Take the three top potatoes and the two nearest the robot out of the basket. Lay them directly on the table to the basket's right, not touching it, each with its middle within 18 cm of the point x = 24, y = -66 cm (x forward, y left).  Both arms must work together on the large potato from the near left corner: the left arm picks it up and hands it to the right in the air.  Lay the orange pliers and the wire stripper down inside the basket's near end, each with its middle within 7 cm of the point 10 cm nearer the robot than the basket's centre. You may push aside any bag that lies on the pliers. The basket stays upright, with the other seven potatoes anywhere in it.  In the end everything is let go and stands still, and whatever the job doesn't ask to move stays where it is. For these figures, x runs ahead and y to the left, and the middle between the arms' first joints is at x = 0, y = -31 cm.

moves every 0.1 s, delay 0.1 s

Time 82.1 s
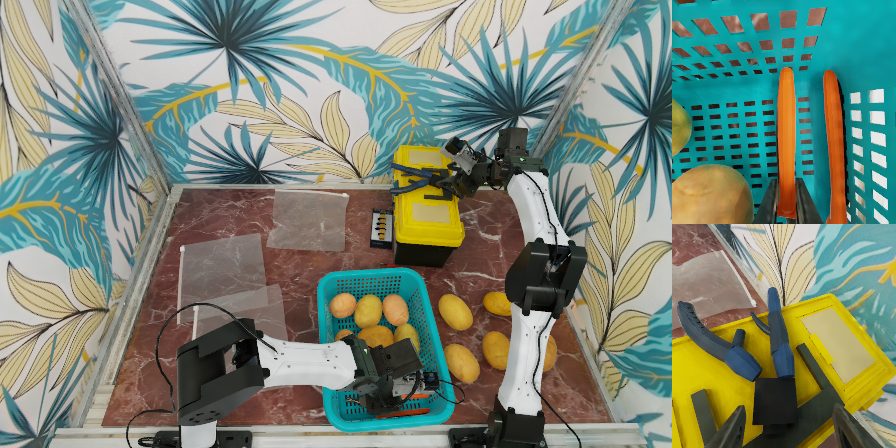C551 R577671432441557556554476581060 L538718306538592501502500400011

R497534500493501499500 L494511498
R497534499492501498500 L494511498500499502514
R497533499492501498500 L494511498500499502513
R497531499492501498500 L495509498500499502511
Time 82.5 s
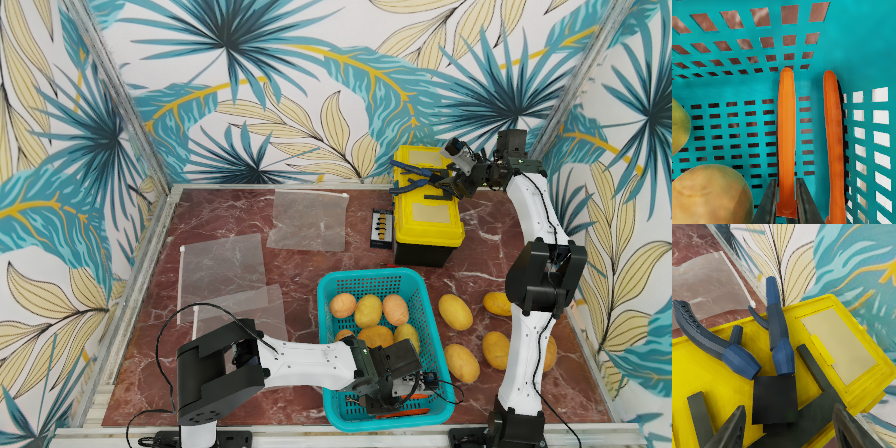C551 R576672433440556557554476581060 L539719306539592502503501400023

R498531499492501498500 L494509498500499503500
R498531499492501498500 L494508500500499503500
R498529499493501498500 L494506501500499503500
R499528498493500499500 L494506500500500503500
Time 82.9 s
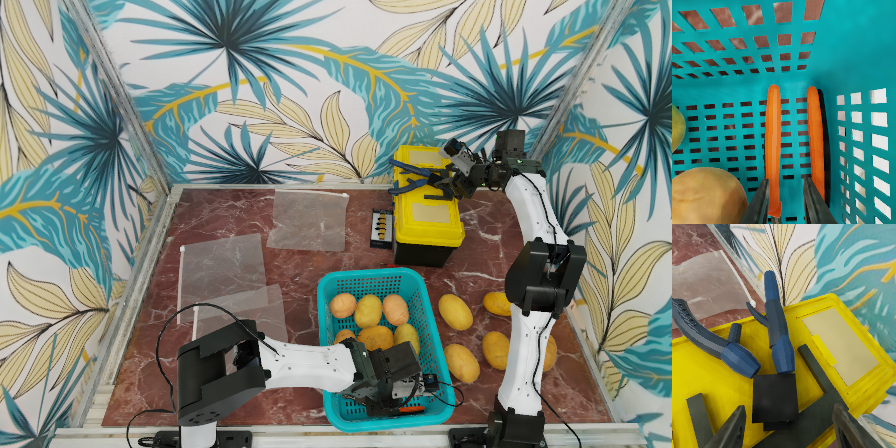C551 R576672433440557557554476581060 L539719306540592502503501400023

R500528498492501499500 L494506500500500503500
R500527497492501499500 L494506500500500503500
R500526497492501499500 L494506499499500503500
R500526497492501499500 L495506499499500503500
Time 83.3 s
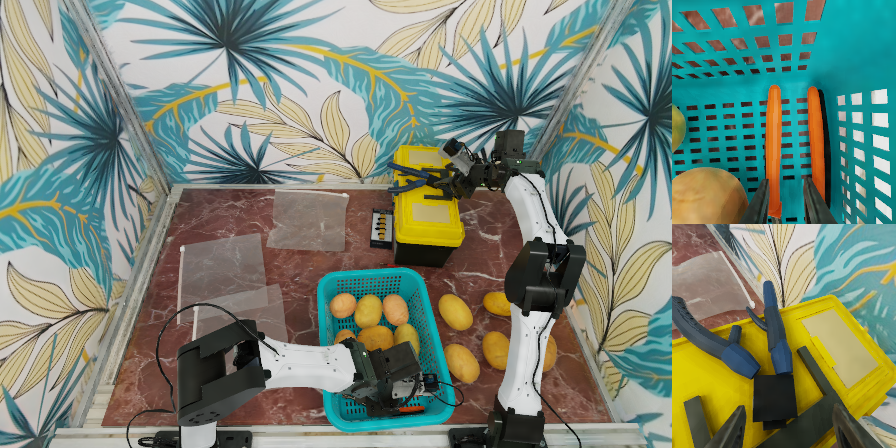C551 R576672433440556557554476580060 L539719306540592502503501400023

R500526497492501499500 L494506499499500503500
R500526497492501499500 L495505499
R500526497492501499500 L495505499
R500524497492500499500 L495505499
R500522497492500499500 L495505499
R500514499492499500500 L495505499
R500507499492498500500 L495505499
R498500499494497501518 L495505499
R496493497498496502518 L495505499
